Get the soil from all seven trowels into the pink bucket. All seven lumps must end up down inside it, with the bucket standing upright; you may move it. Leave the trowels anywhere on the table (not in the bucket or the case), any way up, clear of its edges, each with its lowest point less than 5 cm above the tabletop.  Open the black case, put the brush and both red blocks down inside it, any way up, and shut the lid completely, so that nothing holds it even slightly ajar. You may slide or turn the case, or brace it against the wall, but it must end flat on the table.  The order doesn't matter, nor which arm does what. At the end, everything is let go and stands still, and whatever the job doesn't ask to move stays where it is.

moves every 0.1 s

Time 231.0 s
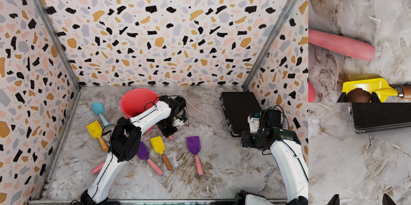C550 R607681345512591541599493486049 L513703367499600502549502413023

L494460499509486499500
L491450497510484499500
L489445499512482497500
L487442502512481496500
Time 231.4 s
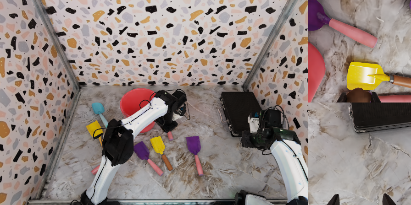C550 R607681345512591541599493486049 L511688367501599512561509421023

L485442510513480493500
L484443516513481491500
L479450523512482490500
L474457531511482489500
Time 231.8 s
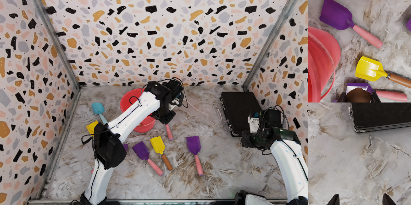C550 R607681345512591541599493486049 L507670370508596525574511434023

L471469537509483489500
L472478539508485489500
L481486534507490491500
L484491536507491490500
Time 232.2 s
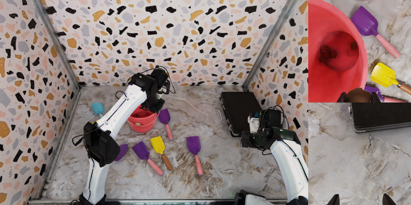C550 R607681345512591541599493486049 L497664380510594532585509447023

L485494538507492489500
L483497543507491489500
L481505544507491490500
L483514543506492491500
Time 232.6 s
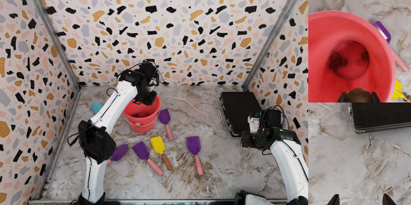C550 R607681345512591541599493486049 L490663389514591538590505456023

L485523543504493492500
L492519533504495494500
L494528529503496495500
L494542525500497497500
